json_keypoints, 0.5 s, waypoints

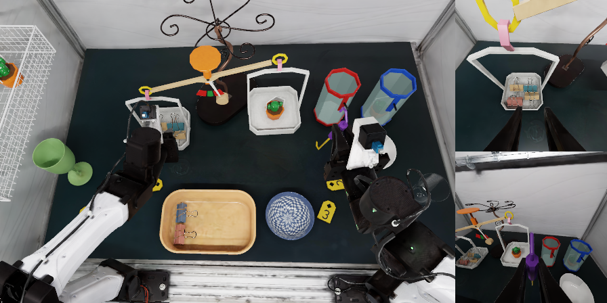R 287 -178 320, 99 15 -9, 15 -99 0, 14. L 366 221 155, 84 0 -55, 1 -100 2, 31. Camera 9 0 876, 39 7 -92, 2 -100 -7
{"right": {"points": [169.0, -195.7, 329.9, 284.7, -160.9, 319.6, 289.8, -194.8, 319.6]}, "left": {"points": [265.6, 221.5, 221.0, 366.2, 195.8, 155.8, 365.7, 246.4, 154.6]}}

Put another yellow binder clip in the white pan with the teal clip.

{"right": {"points": [169.1, -195.7, 329.9, 285.8, -168.0, 319.7, 288.8, -187.8, 319.7]}, "left": {"points": [238.5, 219.7, 227.9, 338.7, 196.3, 161.0, 336.9, 247.3, 159.9]}}
